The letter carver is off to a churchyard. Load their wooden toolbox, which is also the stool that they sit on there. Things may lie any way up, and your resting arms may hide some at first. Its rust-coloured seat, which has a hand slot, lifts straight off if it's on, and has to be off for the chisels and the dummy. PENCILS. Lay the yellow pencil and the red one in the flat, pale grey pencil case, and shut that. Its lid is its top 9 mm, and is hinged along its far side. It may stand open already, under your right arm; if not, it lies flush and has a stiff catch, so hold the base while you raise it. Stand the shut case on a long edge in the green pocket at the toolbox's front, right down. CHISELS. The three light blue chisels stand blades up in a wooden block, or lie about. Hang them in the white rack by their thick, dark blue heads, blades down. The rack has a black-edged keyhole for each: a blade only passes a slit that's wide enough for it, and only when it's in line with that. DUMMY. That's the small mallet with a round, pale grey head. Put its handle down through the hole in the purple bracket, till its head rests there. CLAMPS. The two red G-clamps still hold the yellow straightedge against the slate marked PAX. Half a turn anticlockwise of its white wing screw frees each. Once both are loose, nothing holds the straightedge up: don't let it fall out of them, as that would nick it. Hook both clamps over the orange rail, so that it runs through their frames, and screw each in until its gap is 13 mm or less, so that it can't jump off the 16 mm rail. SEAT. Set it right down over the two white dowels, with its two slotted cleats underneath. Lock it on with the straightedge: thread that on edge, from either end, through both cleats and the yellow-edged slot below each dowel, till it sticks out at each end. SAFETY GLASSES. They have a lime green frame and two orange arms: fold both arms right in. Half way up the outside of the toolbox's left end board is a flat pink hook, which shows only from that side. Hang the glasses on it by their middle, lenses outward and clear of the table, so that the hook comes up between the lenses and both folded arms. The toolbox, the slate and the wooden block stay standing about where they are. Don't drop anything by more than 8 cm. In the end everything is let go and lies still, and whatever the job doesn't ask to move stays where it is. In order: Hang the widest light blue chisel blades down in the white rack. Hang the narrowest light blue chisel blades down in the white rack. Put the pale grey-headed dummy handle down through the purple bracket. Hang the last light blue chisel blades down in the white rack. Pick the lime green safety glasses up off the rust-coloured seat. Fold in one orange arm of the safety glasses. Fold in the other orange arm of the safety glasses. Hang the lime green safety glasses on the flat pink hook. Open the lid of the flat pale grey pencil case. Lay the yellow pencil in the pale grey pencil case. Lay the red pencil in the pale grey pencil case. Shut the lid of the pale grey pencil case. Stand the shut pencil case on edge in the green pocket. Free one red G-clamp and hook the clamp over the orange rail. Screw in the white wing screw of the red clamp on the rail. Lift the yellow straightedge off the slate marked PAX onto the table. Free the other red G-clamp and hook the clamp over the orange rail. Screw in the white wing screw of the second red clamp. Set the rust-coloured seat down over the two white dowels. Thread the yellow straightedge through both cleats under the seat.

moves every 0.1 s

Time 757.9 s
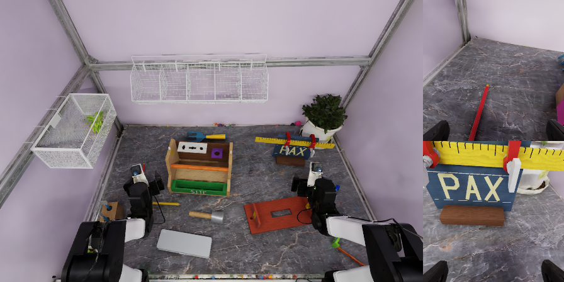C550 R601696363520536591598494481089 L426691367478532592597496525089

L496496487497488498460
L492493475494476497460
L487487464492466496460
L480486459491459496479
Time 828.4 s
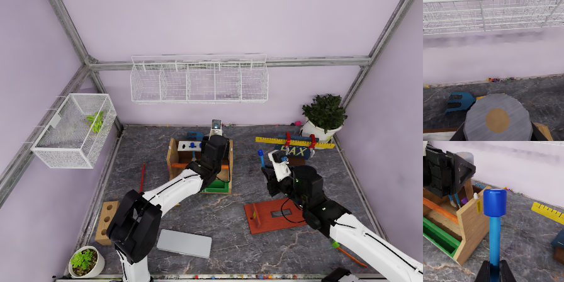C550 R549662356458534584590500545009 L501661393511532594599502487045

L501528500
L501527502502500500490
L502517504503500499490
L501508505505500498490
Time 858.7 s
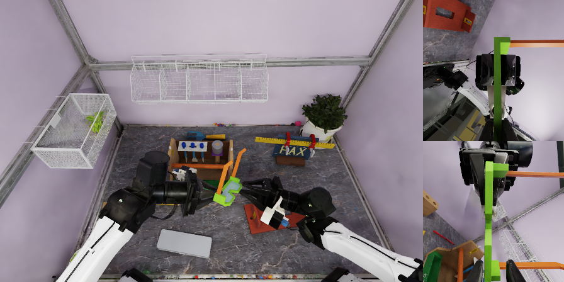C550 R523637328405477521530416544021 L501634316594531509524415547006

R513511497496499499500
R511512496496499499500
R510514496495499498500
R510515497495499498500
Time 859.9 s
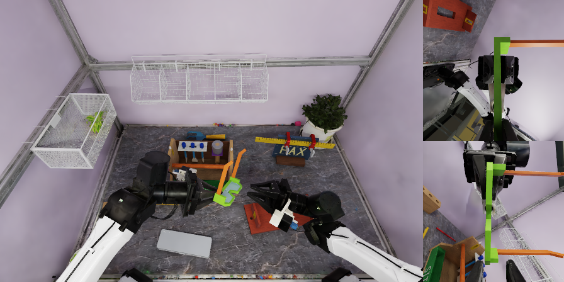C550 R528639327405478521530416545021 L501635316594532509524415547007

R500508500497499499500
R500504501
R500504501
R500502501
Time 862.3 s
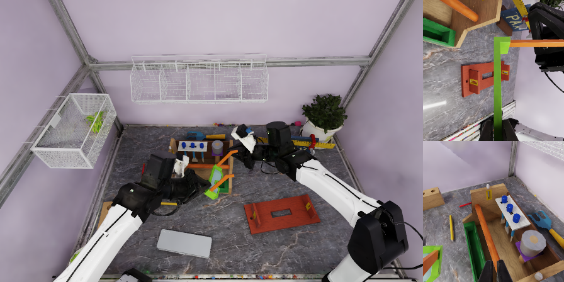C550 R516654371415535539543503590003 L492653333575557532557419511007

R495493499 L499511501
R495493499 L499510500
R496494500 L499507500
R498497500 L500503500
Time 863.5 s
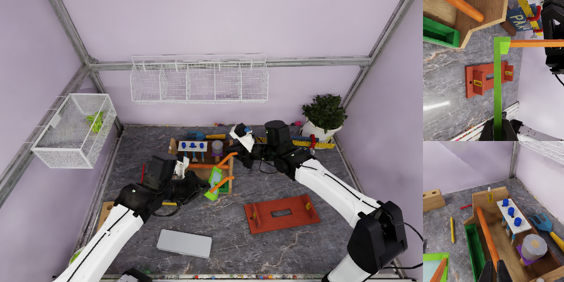C550 R514652370414534539542502591003 L492655333574559532559420510007

R494489459
R496484452
R494487452
R491494456
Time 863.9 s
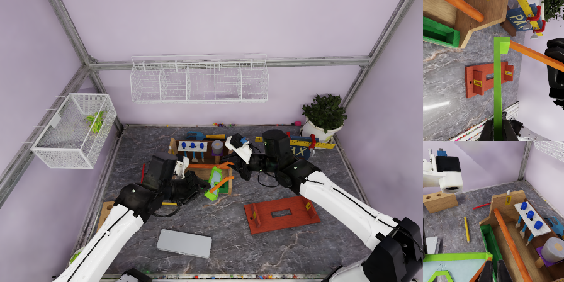C550 R510648356414534537539500592003 L492655333574559532559420510007

R488507464
R485513471499503501500
R487515480499503502500
R488513486500503502500
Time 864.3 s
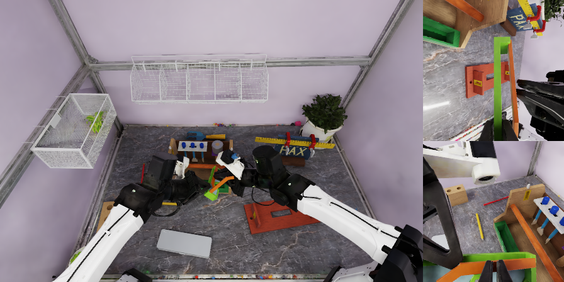C550 R504654346414537536539501592003 L492656333574559532559420511007

R495504494502503503500
R498500496502502503500 L501497500
R509492486498501504500 L502496500
R518485475495499504500 L502496500
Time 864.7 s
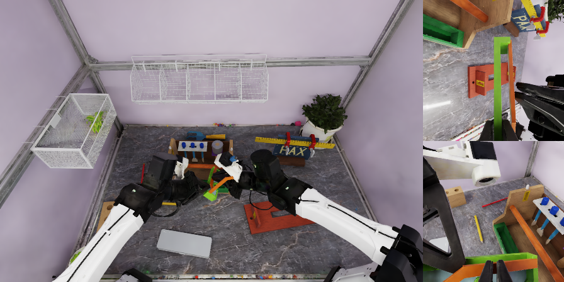C550 R503654345415535538541502591003 L491656333573560532560421512007

R525478466494498505500 L502496500
R520479471495498505500 L501498499
R520476463494497505500
R521478456492497503500
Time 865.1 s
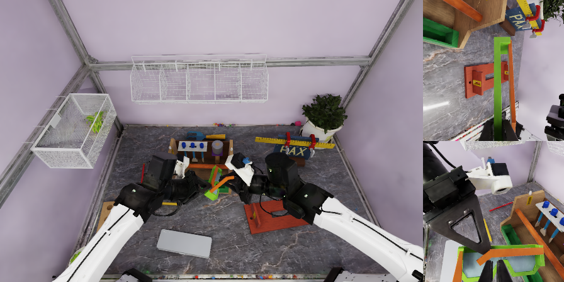C550 R509645336412531537540506591003 L492655334575558532558419510007

R507480465497499498500
R491480480505501495500
R490495510505503494500
R496505531505504496500
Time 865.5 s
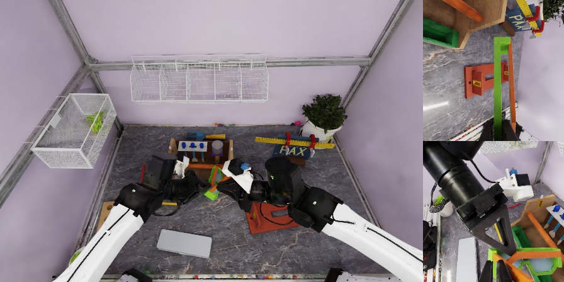C550 R506639330412534535538505592003 L492655334575558532558419510007

R506512533503504497500
R505515531503503499500
R500512523504500501500
R496511520504499502500
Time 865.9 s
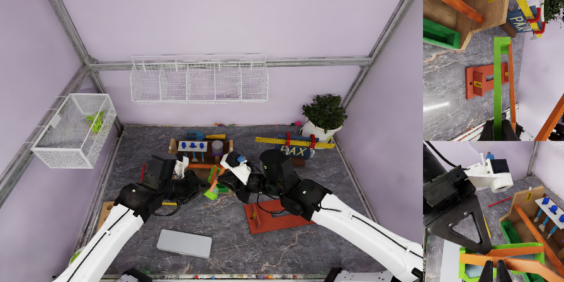C550 R507645339415537538542504591003 L492655334574559533559420511007

R497510516504499503500
R497511511504499502500
R497511507503499502500
R496511505503499502500 L501498499
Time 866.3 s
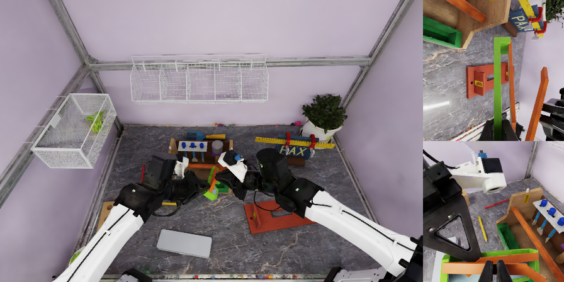C550 R505648342415535538542502591003 L491656334574559532559420512007

R496511504 L501498499
R496512503 L501498500
R498511503 L501498500
R498511503 L501498500
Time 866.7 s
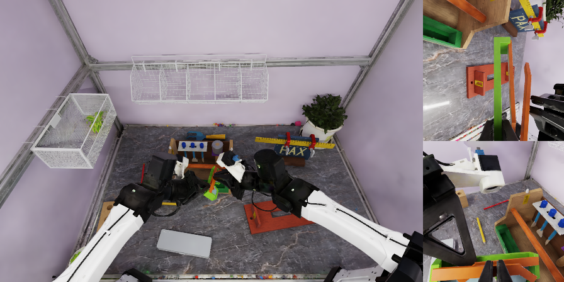C550 R504650344414534539542502591003 L491656334574559532559420512007

R498512503 L501498500
R499510502 L501498500
R500509501 L501498500
R501507500 L501498500
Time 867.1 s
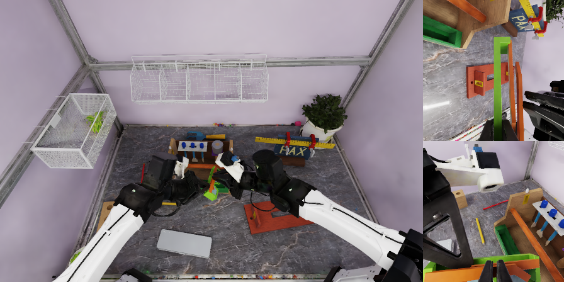C550 R503651344414534539542501591003 L491656333574559532559420512007

R501507499 L501498500
R502507499
R502506499
R501503499 L501498501
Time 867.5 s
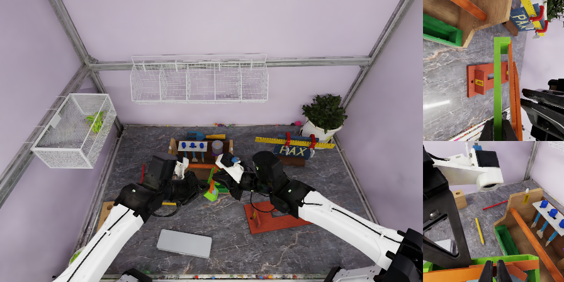C550 R503652344414533539542501591003 L491656333574560532559420512007

R502502499 L501497501
R502502499 L501497501
R502502499 L501497501
R502502499 L501497501
R501502499 L501497501
R501502498 L501498501
R501502498 L501498501
R501502498 L501498501
R501502499 L500498501
R501502499 L500498502
R501502499 L500498502
R500502499 L500498502
R500502498 L500498502
R500502499 L500498501
R500502499 L500498501
L500498501
L500498501
L500498501
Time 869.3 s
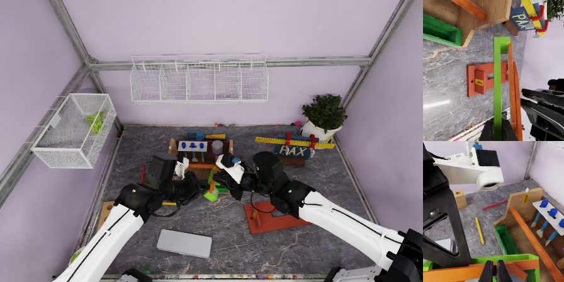C550 R503652344414533539542501591003 L491656333574560531559420512007

R518491497499499499540 L500498501
R536481493499499500540 L500498501
R531499477500495502540 L500498501
R518518465502492505518 L499503499
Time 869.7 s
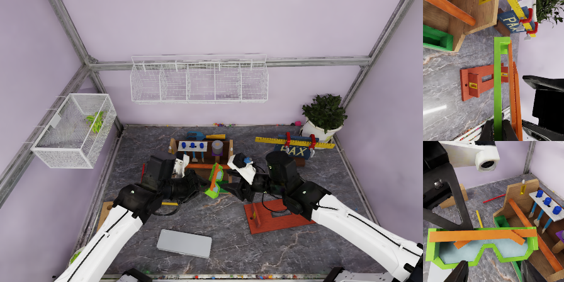C550 R513654340415537537541504591055 L493653334576555534556418507007

R504535462505490507510 L475517501500500513494
R496535466507490510500 L452525504503500523494
R492524470511491514500 L434529506507500532494
R491514473514492517500 L427532504508501536494
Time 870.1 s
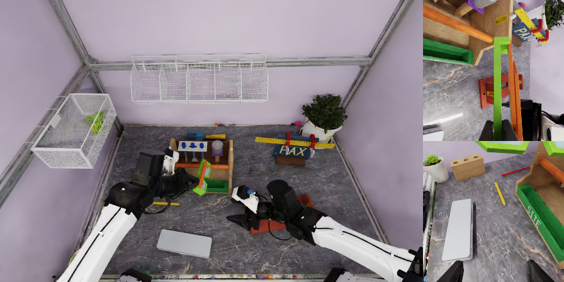C550 R516679325412541526532510594059 L480655339566563541568427500007

R489508475515492519500 L427535500508503539494
R489508476515493520500 L426535498508504540494
R488510476514493520500 L426533497509504541494
R489514476513493520500 L425533497508504541494
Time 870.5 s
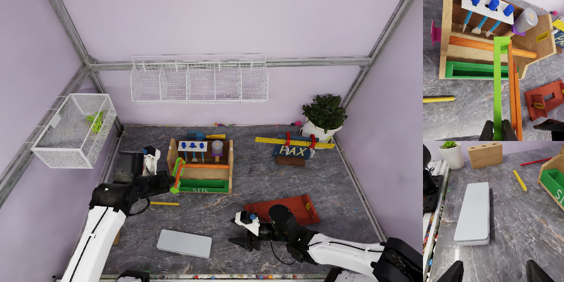C550 R516696313408535519523509597059 L458658343543573553589455490007

R488494488513495519500 L427539502506503540494
R486472501514498519500 L430543508505502539494
R484454511515500519500 L447545525503501533494
R486459510512500516500 L463544540503499527494
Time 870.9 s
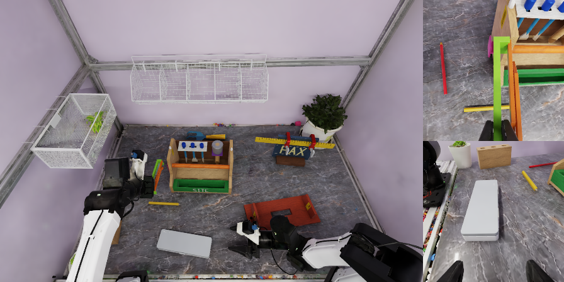C550 R515699311406528518520506598059 L440666348519577561598487487007

R490469507508500512500 L482541554501496518494
R491474506507500510500 L494542559499493512494
R492478505505501508500 L503537555499492507494
R493483505504501506500 L504529552500491504494
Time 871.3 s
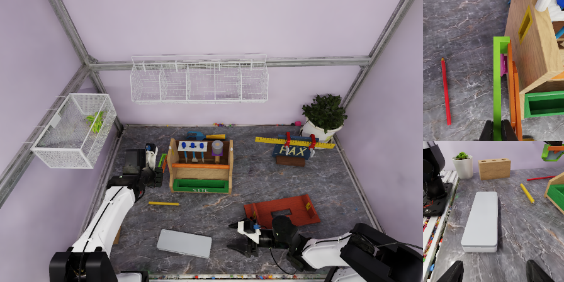C550 R513695311404521518519503598059 L442680365511579560599497486007

R495487505503501504500 L504518543502491503494
R498492505503501502500 L504514536502492502494
R500497503 L503513522500493502494
R501500502 L500513514498494502494
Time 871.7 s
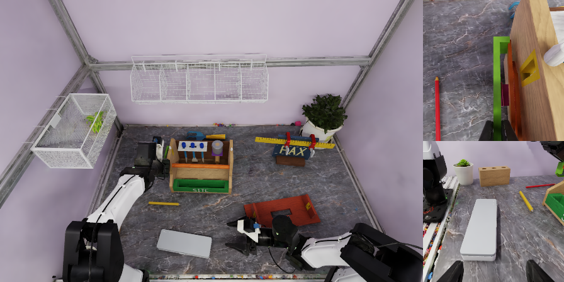C550 R512692312403518518519501598059 L445682376508577564599499489007

R501500502 L498512506497495501494
L497510502496495501494
L497510499496496501494
L497511498495496501494
